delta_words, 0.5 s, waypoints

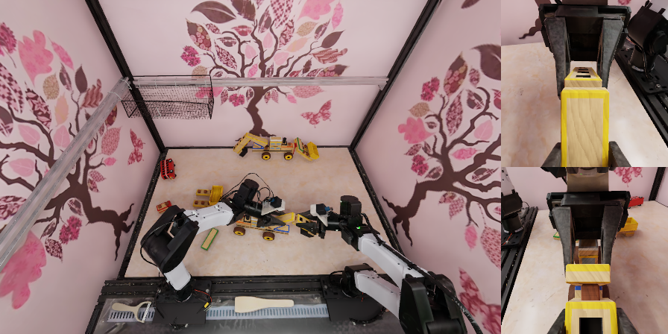R 188 725 331, -96 22 18, 18 -2 98, 31. L 123 733 341, 92 35 -17, -18 0 -98, 31. Camera 887, 0 77 63, 100 0 0

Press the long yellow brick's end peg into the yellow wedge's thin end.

R left 2 down 2 near 3 tipaway 0 close 13 L right 2 down 1 near 2 tipaway 0 close 14
